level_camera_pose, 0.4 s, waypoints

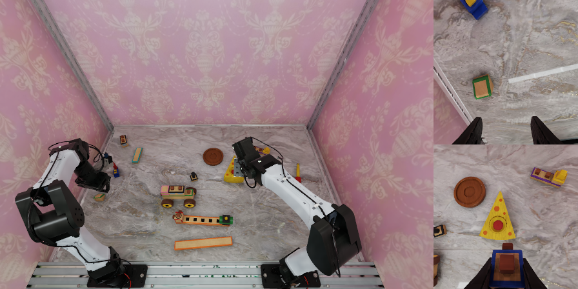R 105 704 467, -2 81 58, 100 5 -2, 31. L -490 770 410, -1 100 1, 97 1 -25, 55. Camera 872, -1 77 64, 100 1 0
R526676367498581558600505498031 L378692353499600501597501475055

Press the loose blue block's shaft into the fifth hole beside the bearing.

R511680346501598519600500493021 L366702353500600500600500504055
